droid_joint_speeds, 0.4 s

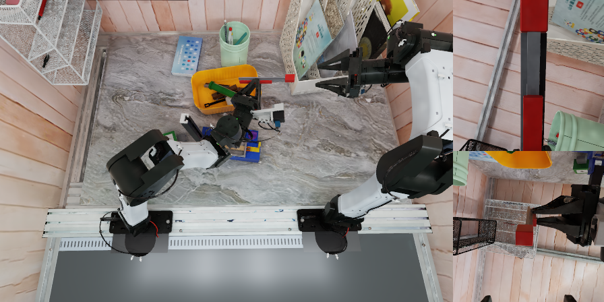R joints -13 101 100 -87 -67 83, 350 -224 281, 21 90 -39, -98 17 -13, 47. L joints -53 113 53 71 -28 82, 372 -65 215, 89 -42 17, 5 -27 -96, 14. Camera -18 20 808, 30 1 -95, -1 -100 -1

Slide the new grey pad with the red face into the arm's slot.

[0.00, 0.00, 0.00, 0.00, 0.00, 0.00, 0.47, 0.00, 0.00, 0.00, 0.00, 0.00, 0.00, 1.00]
